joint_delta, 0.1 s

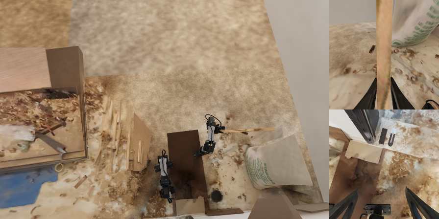R joints -14 78 101 -85 -7 -12, 277 -277 318, 49 1 -87, -1 -100 -1, 92. L joints 148 83 63 -73 64 91, -118 480 206, 48 75 -45, 85 -53 2, 25. Camera 186 -283 2440, -31 11 -94, 33 94 0

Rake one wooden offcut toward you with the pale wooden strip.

L493480486447565548475
